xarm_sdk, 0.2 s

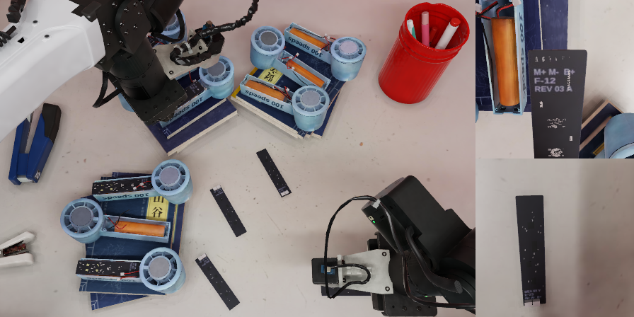R 127 -206 73, 15 12 -98, 99 -1 15, 42. L 356 96 149, 13 -12 -98, -81 -58 -4, 19. Camera -2 -3 711, 44 -2 -90, -2 -100 1
right.set_servo_cartesian([126.9, -206.2, 72.7, 171.5, -6.7, 90.2])
right.set_gripper_position(386)
left.set_servo_cartesian([356.0, 96.0, 149.3, -177.8, -10.0, -54.9])
left.set_gripper_position(169)

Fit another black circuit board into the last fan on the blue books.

right.set_servo_cartesian([122.9, -188.7, 60.1, 174.1, -4.5, 89.8])
right.set_gripper_position(398)
left.set_servo_cartesian([372.5, 107.3, 136.1, -178.4, -9.1, -55.0])
left.set_gripper_position(0)
